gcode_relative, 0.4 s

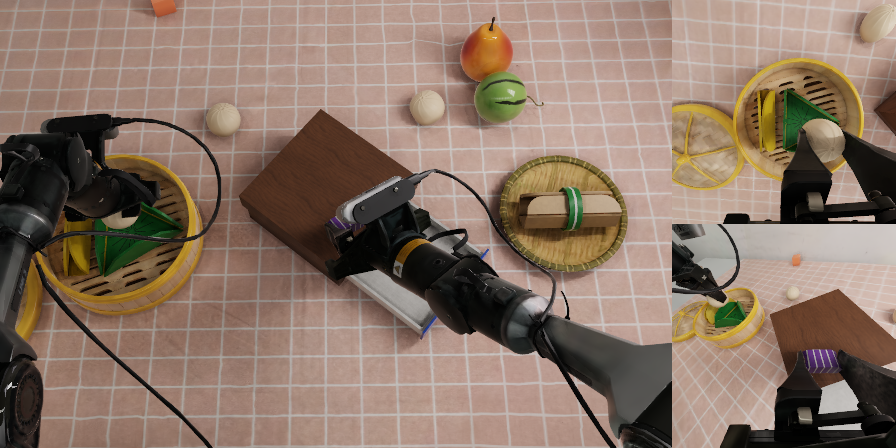R 350 -10 123, 61 50 -61, 51 -84 -18, 43. L 394 289 117, 21 1 -98, 2 -100 -1, 41. Camera 16 7 941, 38 0 -93, -5 -100 -2

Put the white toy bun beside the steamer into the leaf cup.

T1 G91 G1 X7.2 Y12.8 Z-4.5 A-1.1 B-5.7 C3.6 S38.7
T2 G91 G1 X0.0 Y0.0 Z0.0 A0.0 B0.0 C0.0 S36.0
